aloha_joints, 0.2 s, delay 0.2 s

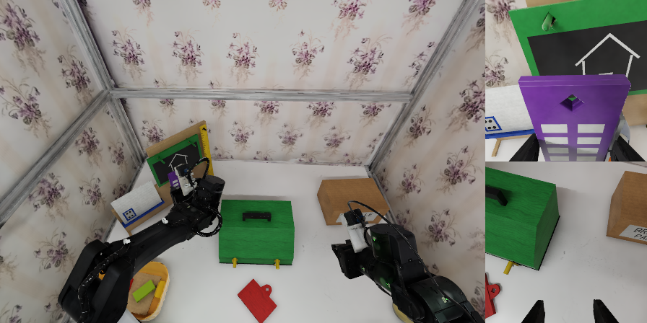R joints 17 46 55 -55 0 0, 226 -233 245, 67 22 -70, 31 -95 0, 37. L joints -27 95 64 -7 -65 -30, 427 253 226, 72 64 -26, 65 -76 -8, 59. Camera -55 17 851, 69 4 -72, 5 -100 -1
[-0.476, 1.656, 1.121, -0.116, -1.131, -0.524, 0.64, 0.298, 0.799, 0.965, -0.957, 0.003, -0.007, 0.41]

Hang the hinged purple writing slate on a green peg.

[-0.445, 1.646, 1.125, 0.017, -1.190, -0.475, 0.19, 0.298, 0.799, 0.965, -0.957, 0.003, -0.007, 0.42]
